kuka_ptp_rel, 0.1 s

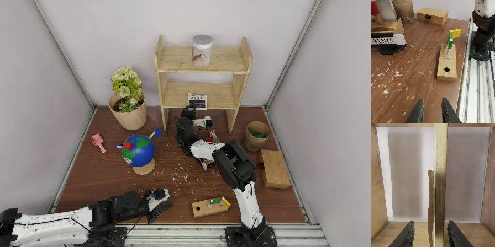R joints 38 122 78 49 55 86, 523 -76 219, 96 -29 2, 2 1 -100, 42. L joints -70 47 14 7 -1 0, 101 26 120, 31 -85 -43, -94 -34 -1, 25. Camera -125 -42 883, 64 0 -77, 0 -100 0

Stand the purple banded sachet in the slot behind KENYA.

R: PTP_REL {A1 0.05, A2 0.15, A3 0.12, A4 0.17, A5 0.28, A6 -0.15}
R: GRIP(37.9)
L: GRIP(25.6)
